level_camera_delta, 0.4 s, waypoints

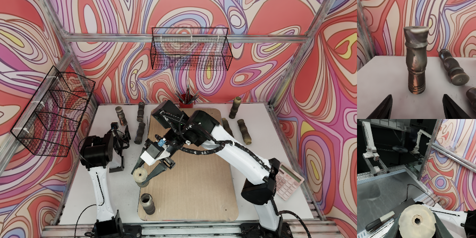R -101 493 200, -66 26 -70, -75 -23 62, 37. L -319 840 622, -9 8 99, 100 0 9, 65. Camera 894, 0 78 63, 100 -1 0

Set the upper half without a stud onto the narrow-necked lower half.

R500517484476489487494 L500500500500500500501
